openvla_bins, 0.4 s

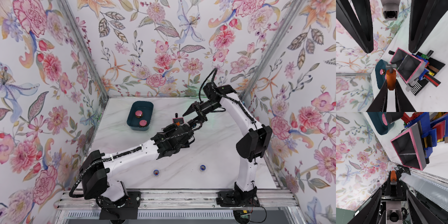R 101 35 749, -82 50 27, 56 78 26, 50. L 35 78 765, 6 -38 92, 55 78 28, 15. Camera 882, 1 -63 -77

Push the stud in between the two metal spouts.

114 138 133 127 126 128 137 128 128 128 128 128 128 0
